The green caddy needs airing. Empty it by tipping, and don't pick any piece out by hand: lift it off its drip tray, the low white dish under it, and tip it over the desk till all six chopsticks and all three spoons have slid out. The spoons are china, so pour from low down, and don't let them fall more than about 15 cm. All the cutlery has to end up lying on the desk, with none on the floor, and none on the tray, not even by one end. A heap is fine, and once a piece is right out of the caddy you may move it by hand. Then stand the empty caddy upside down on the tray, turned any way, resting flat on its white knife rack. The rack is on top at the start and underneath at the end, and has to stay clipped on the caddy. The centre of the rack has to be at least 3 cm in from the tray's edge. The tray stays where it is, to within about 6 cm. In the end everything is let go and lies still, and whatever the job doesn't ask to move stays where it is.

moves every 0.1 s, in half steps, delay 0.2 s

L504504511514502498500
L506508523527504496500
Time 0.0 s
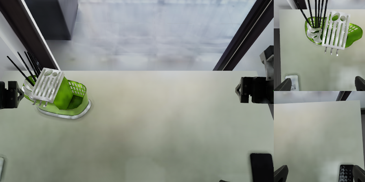C563 R588635320500588548600500499094 L410635315503589546600496503094

L512526520544508493500
L517528515557510488500
L521538511568512489500
L524536514573516492500
L527546518575520497500
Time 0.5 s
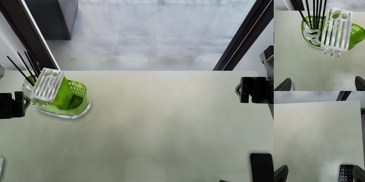C563 R588635320500588548600500499094 L411647314506583556600492502094

L528550516574522499500
L526546515570524504500
L524538514569522506500
L520522519563520509500
L520514519557518511500
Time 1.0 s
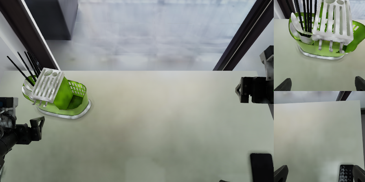C563 R588635320500588548600500499094 L415669309512561578599488494094

L517484533548516511500
L514466543539514511500
L513452545531512509500
L516456539523512507500
L510466525518506505500
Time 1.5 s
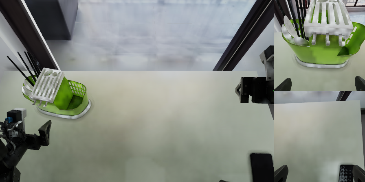C563 R588635320500588548600500499094 L417676312515542589599494486094

L504470515514502503500
L499472511513500502500
L498476508511500501500
L498478508511500501500
L499480506509500500500
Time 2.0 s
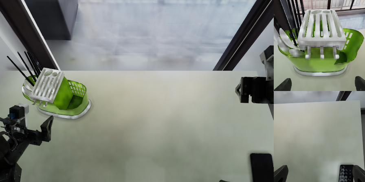C563 R588635320500588548600500499094 L419674315518538591598497482094

L501480507509500500500
L501482507509500500500
L499482506508500502500
L499482506506500501500
L500484504506500501500
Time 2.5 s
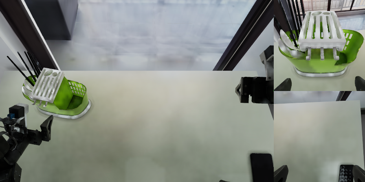C563 R588635320500588548600500499094 L419674315518538591598497482094

L500484504506500501500
L500484504506500501500
L499484506506500501500
L499484506506500501500
L500484504506500501500
L500484504506500501500
L500484504506500501500
L499484506506500501500
L499484506506500501500
L500484504506500501500
L500486504
L500486504
L500486504
L500486504
L502480523509498500500
L503476539513498502500
L504474554513498502500
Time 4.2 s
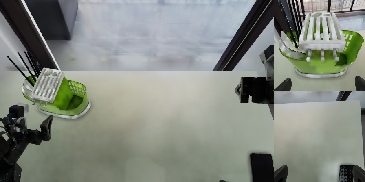C563 R588635320500588548600500499094 L419673316518536591598498481094

L502470559515496501500
L501464561517496502500
L500458563517496502500
L500460563517496502500
L500468558513496502500
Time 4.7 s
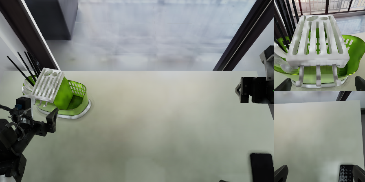C563 R588635320500588548600500499094 L422675324521536591598496479094

L501472552513496502500
L500474545511496501500
L498478535509496500500
L496480530508496502500
L495482520506496501460
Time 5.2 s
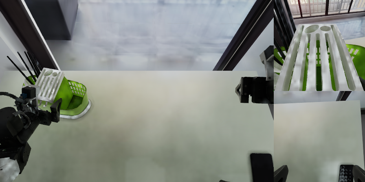C563 R588635320500588548600500499094 L423675333521535591598497479094

L495484515506496501460
L496484512504498500479
L499484511504498500480
L499484511504500500480
L500484509504500500480
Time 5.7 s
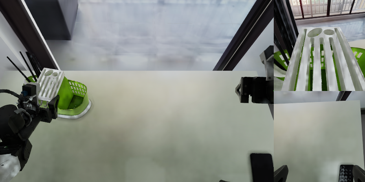C563 R588635320500588548600500499094 L423674335519534592598498481075

L504432511515502501490
L506384510526504502490
L527362500521520506490
L547344492521536513490
L566366493508556515490
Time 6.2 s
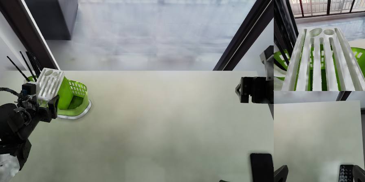C563 R588635320500588548600500499094 L423673334519537591598497481075

L581404491495568518490
L590440481485578521490
L598470471475582523490
L602476462472584524490
L602470457477586524490
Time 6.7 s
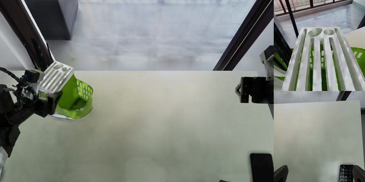C563 R588635320500588548600500499094 L432661333539550577590498456075

L590466460480582530490
L578470461481578538490
L575476457484578541490
L568482454483578543490
L565486452484578546490
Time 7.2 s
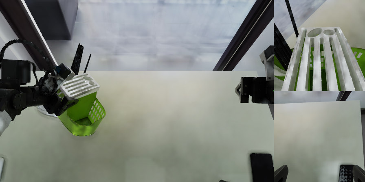C563 R588635320500588548600500499094 L449661329554574539561498421075

L559488454485576548490
L560504452488574550490
L557518448489572553490
L554530446494572557490
L548534453496570561490
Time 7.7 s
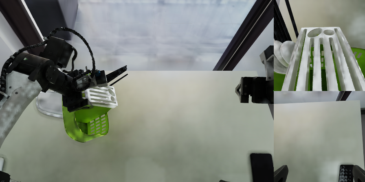C563 R588635320500588548600500499094 L465661326539591509519502402075

L547532461503570562490
L543530468509568563490
L539526475515568564490
L536524478518566563490
L530520484522562558490
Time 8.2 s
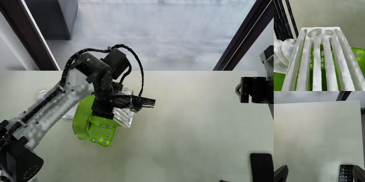C563 R588635320500588548600500499094 L484670320509600500473503404075

L525516490524556555490
L519532498526548547490
L521548508528540539490
L500556513522528531490
L485560517516518526490
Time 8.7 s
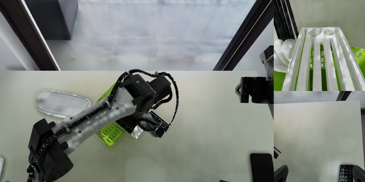C563 R588635320500588548600500499094 L500679315488598514439504421075

L473556513508510524490
L470548510503506521490
L470528510504506518519
L469512509504506518519
L469508504503504517516
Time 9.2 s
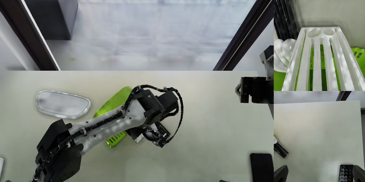C563 R588635320500588548600500499094 L503690314484597520433504426076

L465506494497504519500
L464508491495504518500
L463508488493504519500
L462482474478502513500
L459456457462502508500
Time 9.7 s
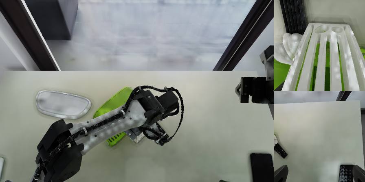C563 R588635320500588548600500499094 L504690317484595525432508427093

L460436460462496501500
L454434466463490497500
L454440463469462491500
L460436460472436484500
L470434453474402476500
